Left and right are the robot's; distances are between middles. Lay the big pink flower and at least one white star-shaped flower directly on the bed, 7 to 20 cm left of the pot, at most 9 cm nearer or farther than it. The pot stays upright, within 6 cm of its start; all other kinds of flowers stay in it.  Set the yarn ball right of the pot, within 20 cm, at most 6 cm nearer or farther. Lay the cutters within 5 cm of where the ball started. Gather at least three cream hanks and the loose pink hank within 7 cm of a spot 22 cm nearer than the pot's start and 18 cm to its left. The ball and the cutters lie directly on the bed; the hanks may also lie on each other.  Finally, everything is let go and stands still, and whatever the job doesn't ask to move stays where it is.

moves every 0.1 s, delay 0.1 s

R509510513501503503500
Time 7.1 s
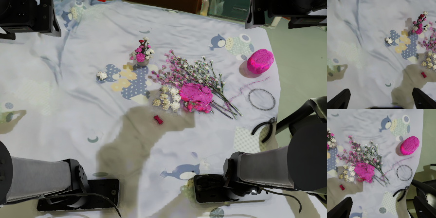C559 R557565346500587549600499501092 L434569338499590544600497507092

R518519527502506506500
R530535537499512511500
R535543544497516514500
R537547544495520517500
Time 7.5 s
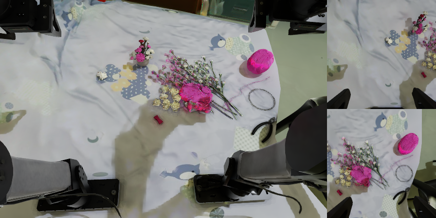C559 R562572350500589546600503495092 L434569338499590544600497507092

R537548543494523518500
R537548541493525518500
R537547541492526518500
R538542542492526517500
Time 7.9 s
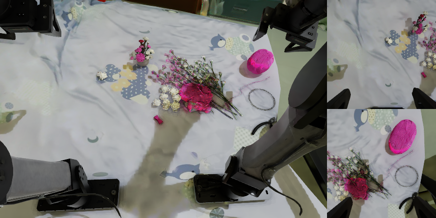C559 R576591362495594534594516471092 L434569338499590544600497507092

R538539543493526515500
R536538540493523513500
R534538536493521512500
R529533531495515509500
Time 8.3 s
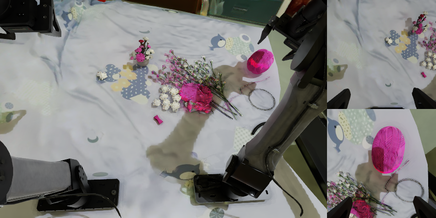C559 R591610377489596525580523444092 L434569338499590544600497507092

R525528526496511507500
R512515513497507506500
R502504503497504505500
R495499494497503505500
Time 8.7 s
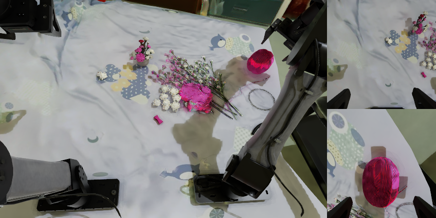C559 R600619387489596525573525436092 L434569338499590544600497507092

R495497494497502505500
R495498494497502505500
R495498494497501505500
R495500494497501504500
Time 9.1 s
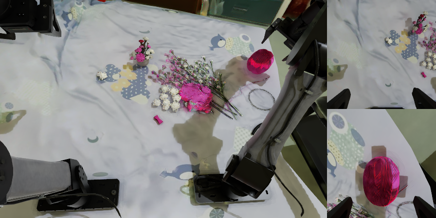C559 R600618387488596525572525435092 L434569338499590544600497507092

R497503494497501504500
R498504496498501503500
R499503498
hold
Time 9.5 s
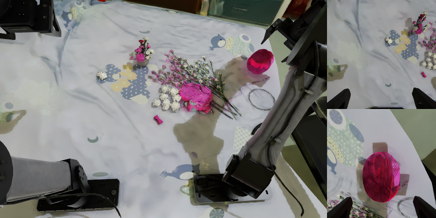C559 R599619385485596522570526434092 L434569338499590544600497507092

hold
hold
R496512508503498497500
R493524515507496495500
R489537515506496495500
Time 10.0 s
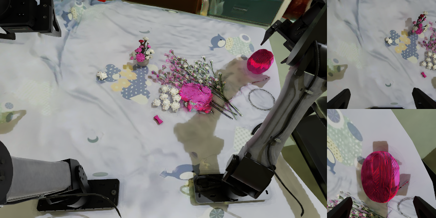C559 R599619385484596522570526433092 L434569338499590544600497507092

R488535519507495494500
R491522520507496494500
R494520514504497495500
R500512510504499495500
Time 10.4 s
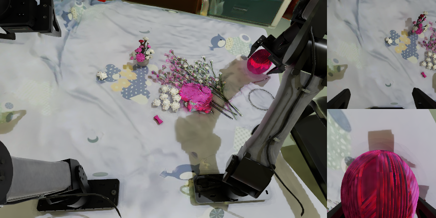C559 R593635385482596519572527435092 L434569338499590544600497507092

R501509507503499496500
R501507506502499496500
R501503506502499496500
R501503506502499496500
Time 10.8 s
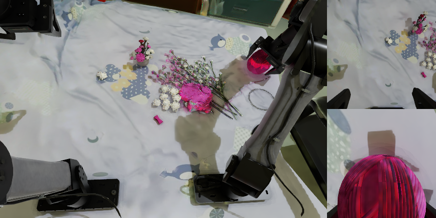C559 R593637386482596521572527436092 L434569338499590544600497507092

R501503505501499496500
R501503504501499497500
R501502502
hold
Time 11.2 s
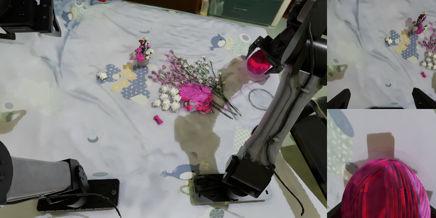C559 R593637388484596522573526437092 L434569338499590544600497507092

hold
hold
hold
hold
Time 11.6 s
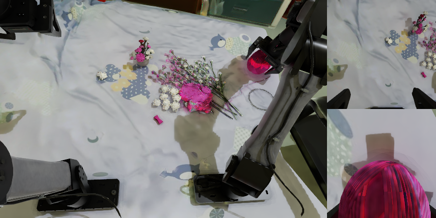C559 R593638388485596522573526437092 L434569338499590544600497507092

hold
R499499500500500500495
R499499501500500500495
R499499501500500500492
R499499501500500500492
R499499501500500500492
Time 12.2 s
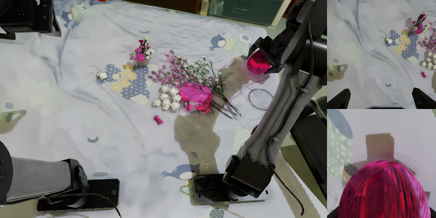C559 R593638388485596522573526437084 L434569338499590544600497507092

R499499501500500500492
R499499501500500500492
R499499501500500501492
R500499501500500501492
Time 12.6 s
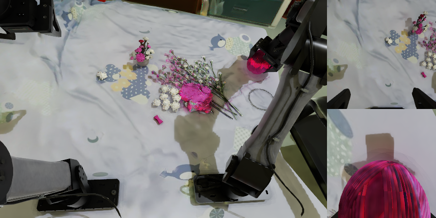C559 R593638388485596522573526437074 L434569338499590544600497507092

R500499501500500500492
R500499501501500500492
R500499502501500500492
R500499501501500500495
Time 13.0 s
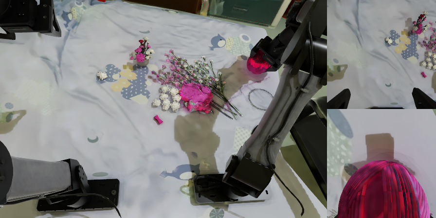C559 R593638388485596522573526437069 L434569338499590544600497507092

R498483496498501502495
R495468491496502503506
R492455498497507501500
R487452502499511500500
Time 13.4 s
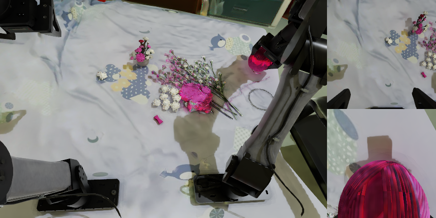C559 R593635388485596522573526437068 L434569338499590544600497507092

R467462509499517500500
R451469514500521499500
R436472517501525499500
R431474516502528498500
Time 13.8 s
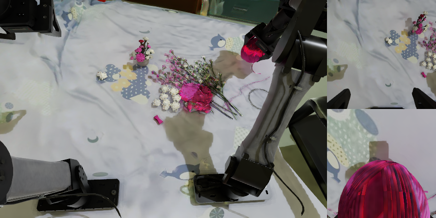C559 R585628393487597521565524428069 L434569338499590544600497507092

R433477516502530498500
R438480517503532497500
R441481517504532497500
R442480520505530496500
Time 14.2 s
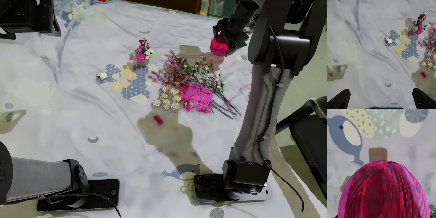C559 R557626397491598519549521416069 L434569338499590544600497507092

R446481526507526497500
R450489527506523498500
R463512519503518498500
R475528513500514498500
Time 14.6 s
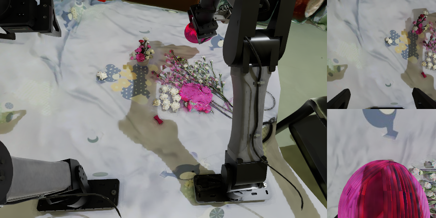C559 R533619407496595530532529410069 L434569338499590544600497507092

R492534506499510498500
R502533506501507498500
R507526505502505497500
R508524503501503497500
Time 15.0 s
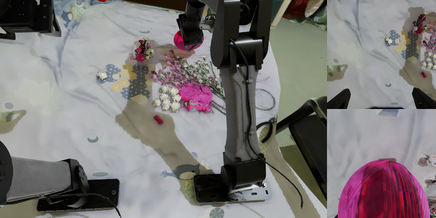C559 R525630407499597526523526406069 L434569338499590544600497507092

R509517503501502497500
R509517501500502497500
R509515499500502497500
R509512500500502497500
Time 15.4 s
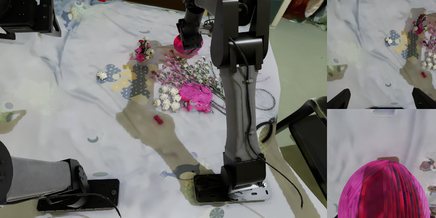C559 R525634407499596526523526406069 L434569339499590544600497507092

R509509501500502497500
R509506502500502497500
R509506502500502497500
R508506502500502497500
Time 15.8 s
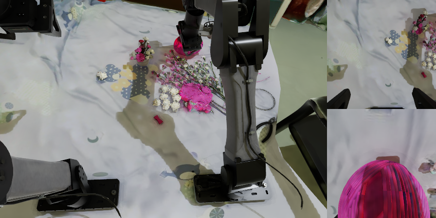C559 R525635407499597526523525406069 L434569339499590544600497507092

R507504502
R505503501
R503501501
R502501500
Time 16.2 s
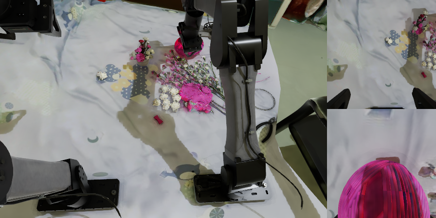C559 R526636407502597526522525406069 L434569339499590544600497507092

hold
hold
hold
R501501499
R501501499
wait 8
R498501498
R497502497
R496503497
R495502499
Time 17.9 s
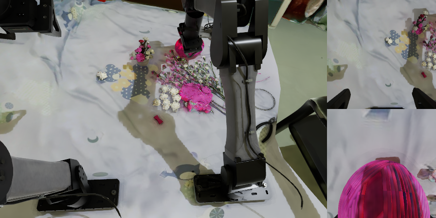C559 R526637407502597525522524406069 L434569339499590544600497507092

R495499501
R495498501
R496498501
R496498501
R496498501
R497498502
R497498502
R497498501
R498498501
R498498501
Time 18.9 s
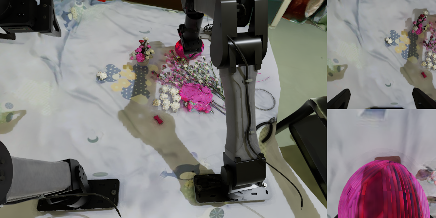C559 R527638406502597525521524405069 L434569339499590544600497507092

R497497501
R498497501
R498497501
R498498501
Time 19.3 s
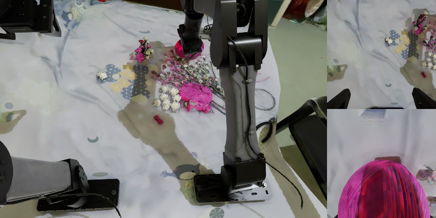C559 R527638407503597525521524405069 L434569339499590544600497507092

R498498501
R498498501
R499499500500500500522
R500500500500500500522
R501500499499500500514
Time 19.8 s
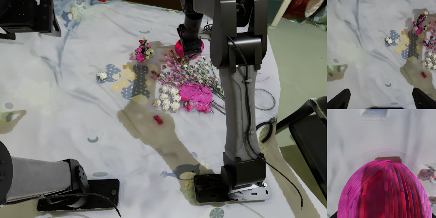C559 R526638407503597526522525406083 L434569339499590544600497507092

R503499499
R504499498
R504499499
R504499498
R504499499
R503499499
R502498500
R501498500
hold
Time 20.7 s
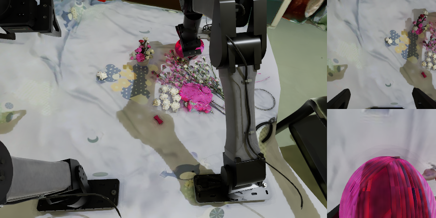C559 R525638407502596527522526406090 L434569339499590544600497507092

R501501498
R501503497
R501504497
R501503498
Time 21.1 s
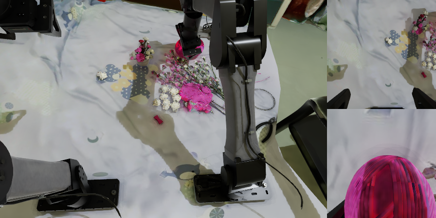C559 R525637407502596527522525406090 L434569339499590544600497507092

R501503499
R501503499
R501486488497499499500
R502469477495499498500
R502449476497495497500
R501428481502491497500
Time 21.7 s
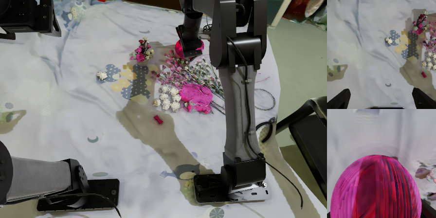C559 R526637403504598521522519404090 L434569339499590544600497507092

R510428478508487497500
R519439471511484496500
R532465451507481494500
R541486448505479493500
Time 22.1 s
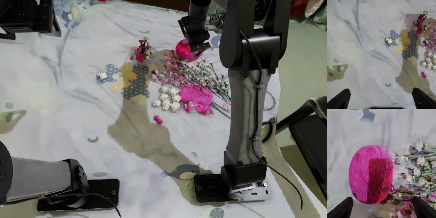C559 R529623393504598521533518407090 L434569339499590544600497507092

R546497446504478492500
R545498447504476492500
R542496447505474492500
R541495448506473493500
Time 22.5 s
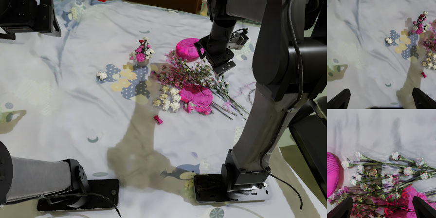C559 R544625369506599514550509414090 L434569339499590544600497507092

R541498446505472493500
R542500446504472493500
R540502445504472493500
R540503445503472494500
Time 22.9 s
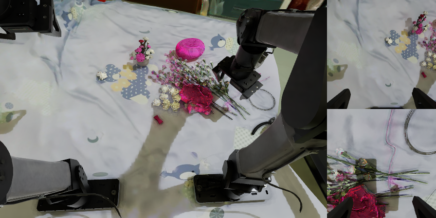C559 R559627347508599512567503426090 L434569339499590544600497507092

R538504447503475494500
R537505450504477495500
R531505457504485495500
R527504465505492496500
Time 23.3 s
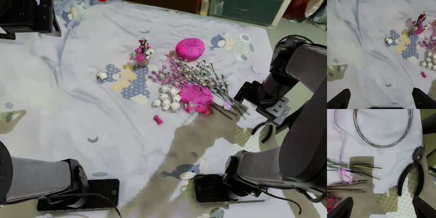C559 R573630325509599510577499436090 L434569339499590544600497507092

R516501483505493496500
R507500496505493497500
R501499505505493497500
R499499506506495498500
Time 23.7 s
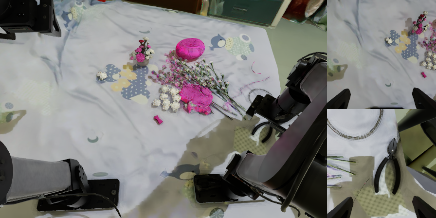C559 R579631317510599510578498437090 L434569339499590544600497507092

R499499506506496498500
R500499506506497498500
R500498506505498498500
R502498506504499498500
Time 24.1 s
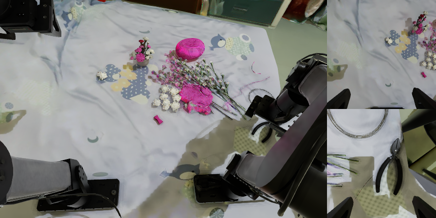C559 R578631318510599513580499441090 L434569339499590544600497507092

R501499504
hold
hold
hold
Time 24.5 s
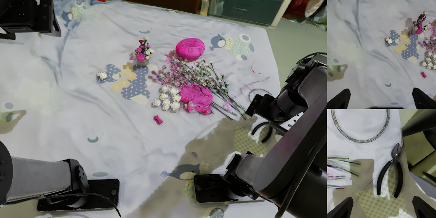C559 R579631319512598516581500441090 L434569339499590544600497507092

hold
R508507504506498495495
R516513509512496491495
R516519506511497491492
R516518505508499493492
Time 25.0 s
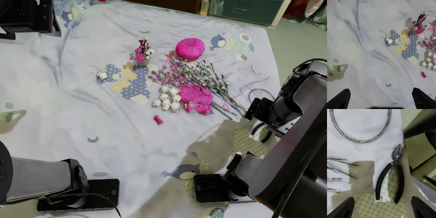C559 R579634319514597520582500443085 L434569339499590544600497507092

R512513505505500496492
R510510504503500498492
R507510502501500500492
R504512498499501501494
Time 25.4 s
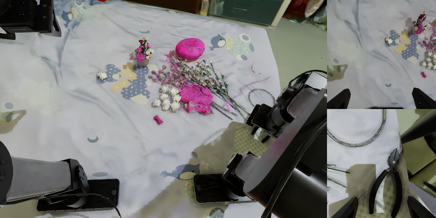C559 R582639319518595525582500443073 L434569339499590544600497507092

R502510498
R502507499
R502504500
R502504499
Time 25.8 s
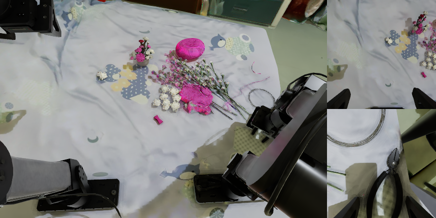C559 R582640319518595525582500443070 L434569339499590544600497507092

R501504498
R501504498
R501504498
R501502499
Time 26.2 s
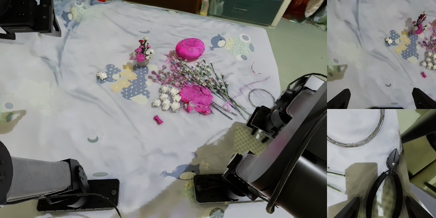C559 R582641319518595525582500443070 L434569339499590544600497507092

hold
hold
hold
R500500500500500500495
R500499501500500499495
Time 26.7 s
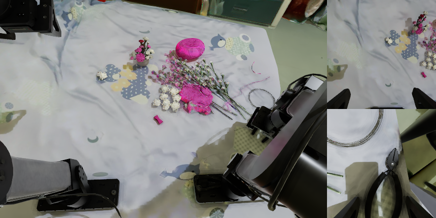C559 R582641319518595524582500442068 L434569339499590544600497507092

R500499501500500499490
R500499501500500499490
R501499500500500500490
R501499500500500500490
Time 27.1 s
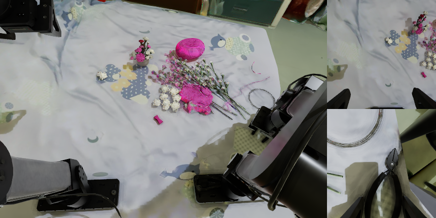C559 R582641319518595524582500442056 L434569339499590544600497507092

R501499501500500500490
R500499501500500500495
R500499501500500500495
R501499500500500500495
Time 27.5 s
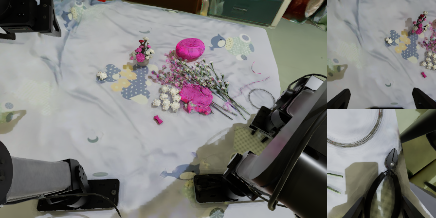C559 R582641318518595524582500442054 L434569339499590544600497507092

R497482496498501501505
R493466492496502503500
R501455512499503501500
R509453532503505498500
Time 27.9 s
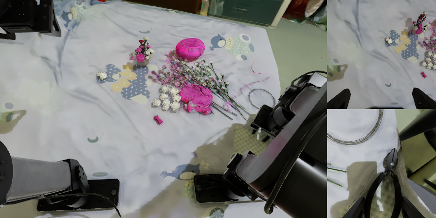C559 R582637319516596523581500442054 L434569339499590544600497507092

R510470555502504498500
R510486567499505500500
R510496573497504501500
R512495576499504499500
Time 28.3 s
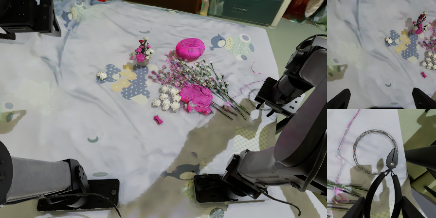C559 R584628337516596524582501443053 L434569339499590544600497507092

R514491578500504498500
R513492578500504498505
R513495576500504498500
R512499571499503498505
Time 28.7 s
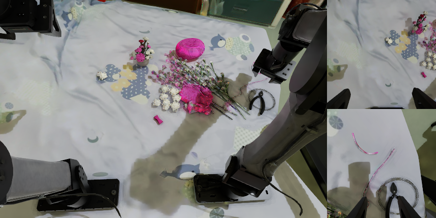C559 R588627362516595526583501444047 L434569339499590544600497507092

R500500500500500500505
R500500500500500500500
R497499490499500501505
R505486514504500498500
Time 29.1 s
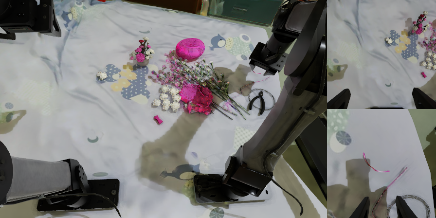C559 R589629373516596525583501444040 L434569339499590544600497507092

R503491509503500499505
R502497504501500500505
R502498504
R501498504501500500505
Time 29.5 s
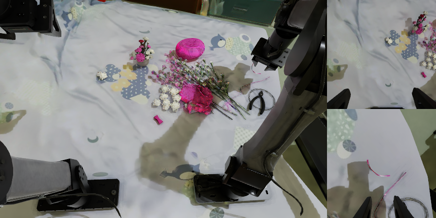C559 R590627375517595527583502444034 L434569339499590544600497507092

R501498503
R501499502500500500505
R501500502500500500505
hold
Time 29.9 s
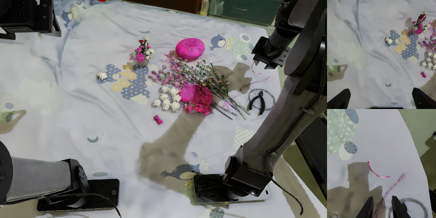C559 R590626376517594528583502444028 L434569339499590544600497507092

R500502499499500500505
hold
R500501499499500500505
R499500499499500500505
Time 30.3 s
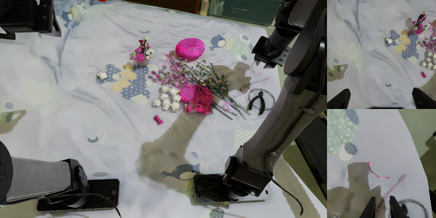C559 R590627377517594528583502444022 L434569339499590544600497507092

hold
R499500499500500500505
hold
R499500498500500500505
